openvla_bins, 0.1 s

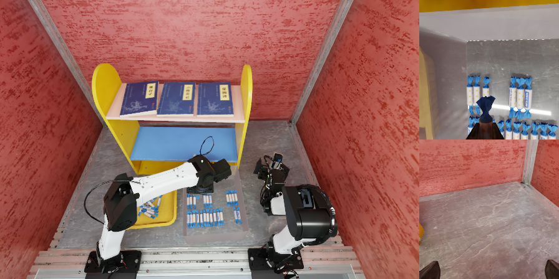R 281 106 908, 20 -59 78, 98 19 -10, 93. L -50 204 825, -17 37 91, 99 3 17, 11. Camera 887, -1 -63 -77

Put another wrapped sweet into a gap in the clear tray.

128 128 128 128 128 128 255 128 134 136 128 127 129 19
